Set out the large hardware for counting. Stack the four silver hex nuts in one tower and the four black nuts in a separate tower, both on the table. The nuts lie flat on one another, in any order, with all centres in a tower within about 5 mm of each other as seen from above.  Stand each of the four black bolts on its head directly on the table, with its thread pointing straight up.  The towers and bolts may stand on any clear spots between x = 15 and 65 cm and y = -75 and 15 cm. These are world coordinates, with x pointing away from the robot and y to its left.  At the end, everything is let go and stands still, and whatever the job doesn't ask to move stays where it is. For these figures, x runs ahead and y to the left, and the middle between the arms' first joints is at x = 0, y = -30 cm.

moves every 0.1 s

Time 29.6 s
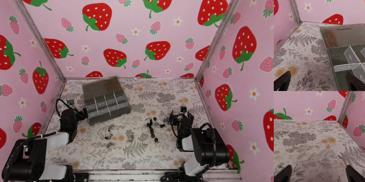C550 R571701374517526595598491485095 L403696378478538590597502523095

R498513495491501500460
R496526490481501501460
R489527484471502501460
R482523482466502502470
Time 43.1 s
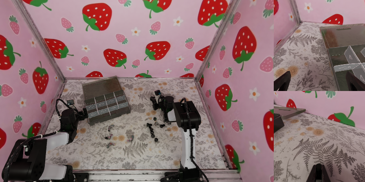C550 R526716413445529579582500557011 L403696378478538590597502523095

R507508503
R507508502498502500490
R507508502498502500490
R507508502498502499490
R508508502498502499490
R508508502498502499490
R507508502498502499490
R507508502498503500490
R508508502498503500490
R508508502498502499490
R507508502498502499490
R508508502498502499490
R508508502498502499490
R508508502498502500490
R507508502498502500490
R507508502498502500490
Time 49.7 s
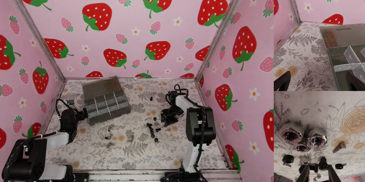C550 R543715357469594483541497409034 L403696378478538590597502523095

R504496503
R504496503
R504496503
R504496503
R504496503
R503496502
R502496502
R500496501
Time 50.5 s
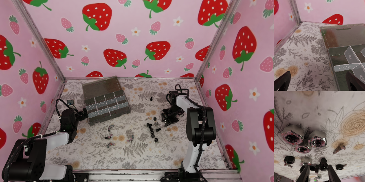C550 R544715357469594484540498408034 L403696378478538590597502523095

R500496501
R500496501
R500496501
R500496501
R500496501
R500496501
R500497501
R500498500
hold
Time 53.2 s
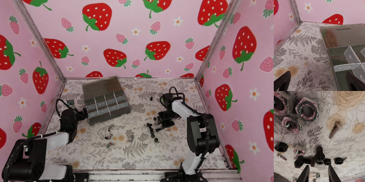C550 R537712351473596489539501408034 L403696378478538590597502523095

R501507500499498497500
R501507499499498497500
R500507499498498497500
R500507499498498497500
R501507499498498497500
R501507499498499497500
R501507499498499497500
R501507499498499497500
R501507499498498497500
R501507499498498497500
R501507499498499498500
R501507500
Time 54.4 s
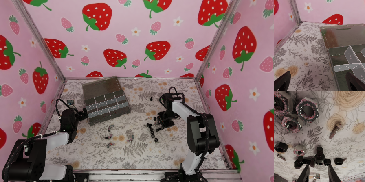C550 R537712351474596489539500408034 L403696378478538590597502523095

R501506500
R501506499
R501506500
R501506500
R501506500
R501506500
R501506500
R501505500
R500502501
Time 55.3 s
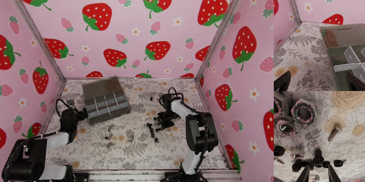C550 R537714351475596487539498408034 L403696378478538590597502523095

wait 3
R499502501
R499505500
R499506500
R500509500
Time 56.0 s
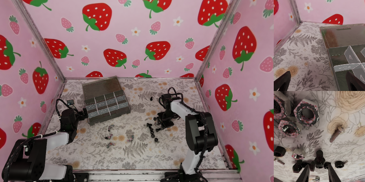C550 R537715351475596488540499408034 L403696378478538590597502523095

R500511498
R501511497
R501511497
R500511498
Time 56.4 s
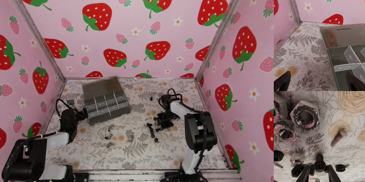C550 R537717351475596488540499408034 L403696378478538590597502523095

R500510498
R501510497
R501510497
R501510497
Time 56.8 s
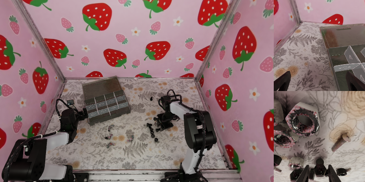C550 R537719351475596488540499408034 L403696378478538590597502523095

R501509497
R501508498
R500508498
R501507497
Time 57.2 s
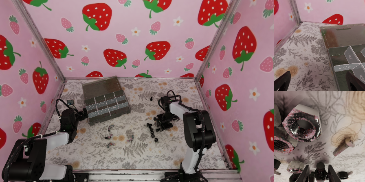C550 R536721351475596488540499408034 L403696378478538590597502523095

R501505496
R501504496
R501503497
R501503497
R501503496
R501503496
R501503496
R501503496
R501503496
R501502497
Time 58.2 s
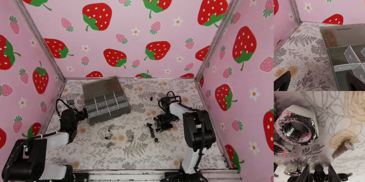C550 R537722351476596488540498408034 L403696378478538590597502523095

hold
hold
hold
R500500500501499500473
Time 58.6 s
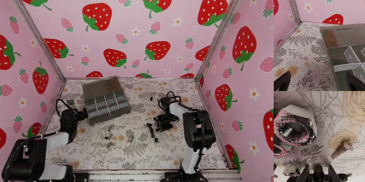C550 R537722351476596488540498408027 L403696378478538590597502523095

R500501500501499500473
R500500500500500500487
R500500500500500500495
R500500500500500500494
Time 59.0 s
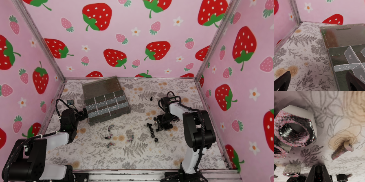C550 R537722351476596488540498408013 L403696378478538590597502523095

R500500500500500500494
R499492505504500500490
R498484510507500501490
R498480509506500501490
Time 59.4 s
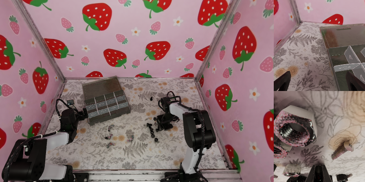C550 R537722351476596488540499408013 L403696378478538590597502523095

R498475508505500501490
R499465504503500501490
R499456501502499500490
R502450501502498498490
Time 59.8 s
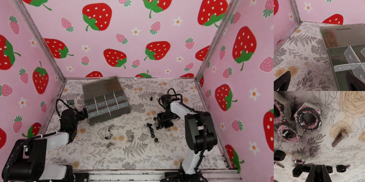C550 R537715352476597490540500408013 L403696378478538590597502523095

R504450501503498495490
R507460511506495489490
R509469520509492484490
R511478534514488478490
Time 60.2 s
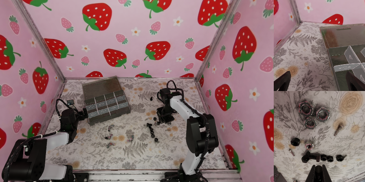C550 R538704357486599496545502411013 L403696378478538590597502523095

R512485544517485474490
R513490555521483470490
R513490564525482468490
R511484575533481467490
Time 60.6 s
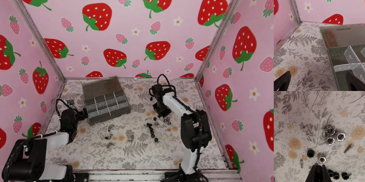C550 R540704370513598512561502421013 L403696378478538590597502523095

R509478583539480468490
R506474587544479470490
R505473588547479472490
R505478582546479474490
